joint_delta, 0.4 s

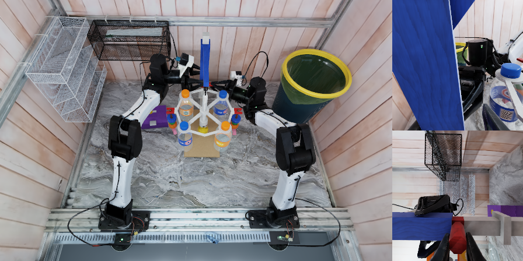R joints 13 113 76 37 -52 90, 490 -64 261, 44 90 0, 1 0 -100, 16. L joints -17 132 115 22 75 -1, 489 -20 313, -4 -100 3, -100 4 -9, 55. Camera -130 20 947, 50 -1 -86, -1 -100 1

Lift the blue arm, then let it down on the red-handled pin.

R500500500500500500484 L503523492482486499501
